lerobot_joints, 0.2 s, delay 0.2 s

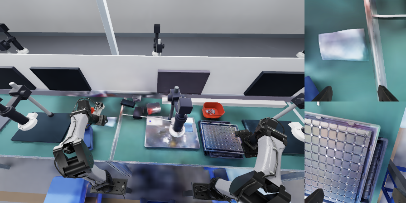R joints -38 79 73 -70 1 44, 219 -467 176, 18 -14 -97, -98 -14 -16, 91. L joints 23 95 77 -51 16 27, 365 407 138, 41 -12 -91, -14 -99 7, 61. Camera -44 27 890, 62 4 -78, 5 -100 -1
{"right_j1.pos": -37.8, "right_j2.pos": 78.8, "right_j3.pos": 73.2, "right_j4.pos": -70.5, "right_j5.pos": 0.8, "right_j6.pos": 44.4, "right_grip.pos": 99, "left_j1.pos": 23.0, "left_j2.pos": 95.4, "left_j3.pos": 77.1, "left_j4.pos": -51.0, "left_j5.pos": 16.3, "left_j6.pos": 27.0, "left_grip.pos": 66}

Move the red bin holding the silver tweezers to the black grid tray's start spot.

{"right_j1.pos": -37.8, "right_j2.pos": 78.8, "right_j3.pos": 73.2, "right_j4.pos": -70.5, "right_j5.pos": 0.8, "right_j6.pos": 44.4, "right_grip.pos": 100, "left_j1.pos": 30.8, "left_j2.pos": 114.6, "left_j3.pos": 99.9, "left_j4.pos": -51.6, "left_j5.pos": 10.6, "left_j6.pos": 34.0, "left_grip.pos": 67}
